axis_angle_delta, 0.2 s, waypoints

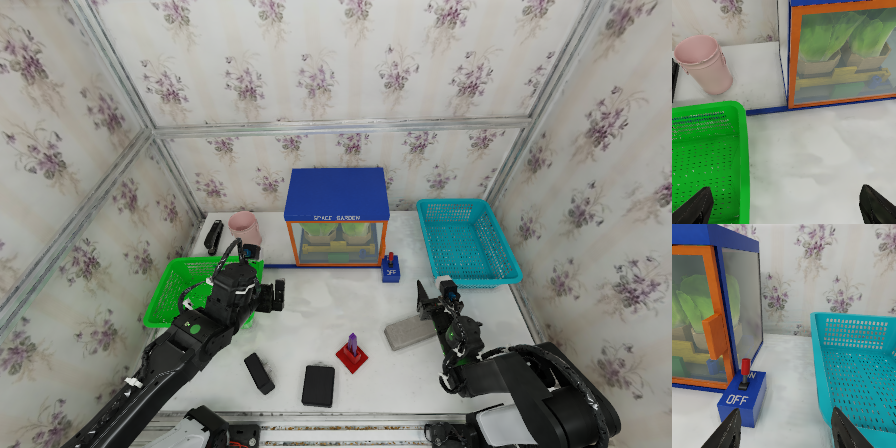R 336 -242 149, 99 10 -3, 10 -99 3, 57. L 298 194 243, 79 -10 -60, -13 -99 -1, 96. Camera -60 -4 860, 66 2 -75, 0 -100 -3

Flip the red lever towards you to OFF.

right position: 1.8 2.9 -1.2; rotation: -0.08 0.97 -0.24 4.2; gripper: 2.8
